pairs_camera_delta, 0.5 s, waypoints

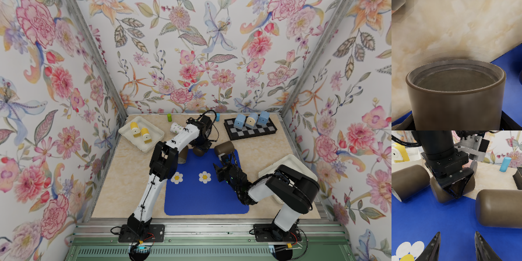R 119 178 908, -45 -45 77, 88 -36 30, 40. L 33 103 1013, 11 50 86, 85 40 -35, 75. Camera 883, -1 -64 -77

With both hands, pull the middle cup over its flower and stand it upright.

R: rotation rx=+0.0 ry=-0.1 rz=+0.0 grip=-1 | L: position x=+1 y=-5 z=-3 rotation rx=+2.0 ry=+3.9 rz=+5.5 grip=-6
